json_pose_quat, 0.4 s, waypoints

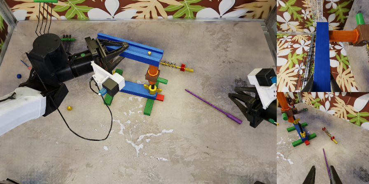R 277 -265 184, 69 59 -42, 65 -76 1, 24. L 366 41 268, 43 -90 -3, -6 1 -100, 22. Camera -6 -5 720, 48 1 -88, 1 -100 -1
{"right": {"position": [0.277, -0.265, 0.184], "rotation": [0.185, -0.790, -0.294, -0.506], "gripper": 0.024}, "left": {"position": [0.366, 0.041, 0.268], "rotation": [0.136, -0.174, 0.698, -0.681], "gripper": 0.022}}

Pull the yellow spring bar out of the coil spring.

{"right": {"position": [0.278, -0.265, 0.185], "rotation": [0.194, -0.789, -0.293, -0.504], "gripper": 0.025}, "left": {"position": [0.381, 0.037, 0.257], "rotation": [0.172, -0.192, 0.685, -0.681], "gripper": 0.000}}
